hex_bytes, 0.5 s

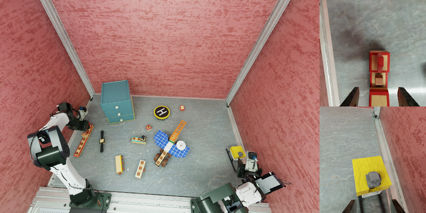R 457 782 264, 20 48 85, 98 -13 -15, 45. L -492 826 499, 5 94 34, 99 -1 -12, 50. Camera 896, 1 77 64, 100 -1 0

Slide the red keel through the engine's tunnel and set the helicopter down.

7F37FA7FE8078107F82BE800800800800800800794
